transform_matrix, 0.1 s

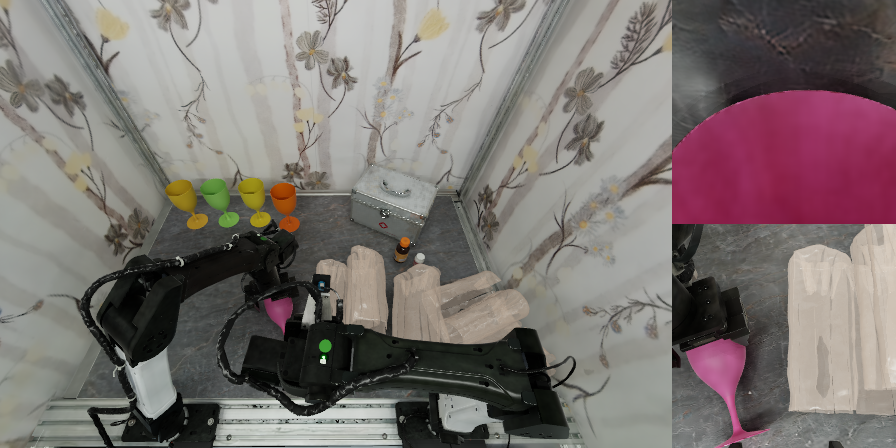R 153 -21 239, 71 8 -70, -2 -99 -13, 36. L 267 101 47, -14 -5 -99, 27 -96 2, 94. Camera -55 -62 797, 63 -1 -78, -1 -100 0
right matrix: 0.700 -0.017 0.714 0.153 -0.108 -0.991 0.082 -0.021 0.706 -0.134 -0.695 0.239; gripper: 0.036
left matrix: 0.954 0.266 -0.137 0.267 0.261 -0.964 -0.054 0.101 -0.147 0.016 -0.989 0.047; gripper: 0.094

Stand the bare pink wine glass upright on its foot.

right matrix: 0.775 0.015 0.631 0.146 -0.035 -0.997 0.067 -0.019 0.630 -0.074 -0.773 0.247
left matrix: 0.955 0.263 -0.136 0.269 0.261 -0.965 -0.029 0.100 -0.139 -0.007 -0.990 0.032
